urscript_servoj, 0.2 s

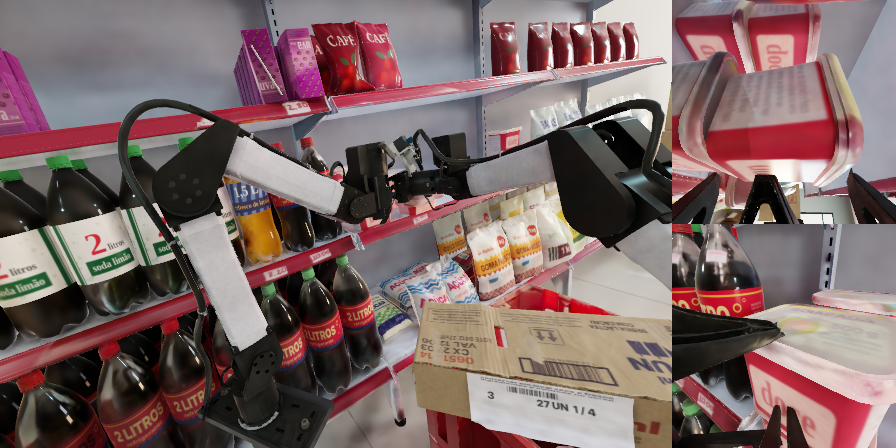R joints 38 141 126 13 -49 0, 442 209 682, 4 100 -2, 100 -4 -2, 3. L joints -29 86 50 33 -51 -90, 427 216 697, 93 38 -2, 3 -1 100, 91. Camera -210 -28 813, 83 48 -28, 45 -88 -19
servoj([0.6685, 2.4639, 2.1935, 0.2303, -0.8568, -0.0085]) # right
rq_move(247) # right
servoj([-0.5036, 1.4941, 0.8772, 0.5747, -0.8828, -1.5736]) # left
rq_move(3) # left

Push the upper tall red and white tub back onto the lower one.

servoj([0.6682, 2.4905, 2.2457, 0.2053, -0.8594, -0.0080]) # right
rq_move(249) # right
rq_move(0) # left
